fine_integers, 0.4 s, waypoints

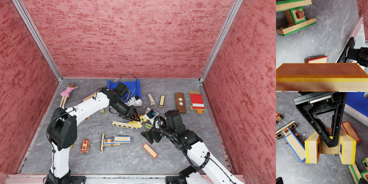R 226 -114 180, 45 68 -58, 80 -60 -9, 89. L 285 -57 151, -28 -71 -65, -39 -53 75, 31. Camera -126 -62 893, 64 0 -77, 0 -100 0
22596,-11370,17981,-21975,-10394,-10754,8873,28533,-5678,15092,21892,-6179,-1063,3081

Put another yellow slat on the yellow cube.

23494,-11702,18752,-22056,-10172,-11464,8992,28408,-5526,14762,21960,-6116,-1154,0
